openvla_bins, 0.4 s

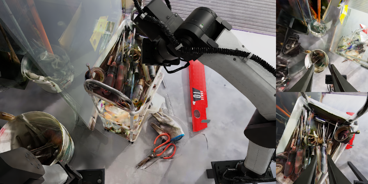R 43 -107 587, -21 -4 98, 98 1 21, 25. L -384 -45 497, -3 -5 100, 100 -10 3, 41. Camera 1044, 4 -41 -91

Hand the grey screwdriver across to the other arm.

127 135 142 122 136 125 69 161 157 104 139 115 111 110
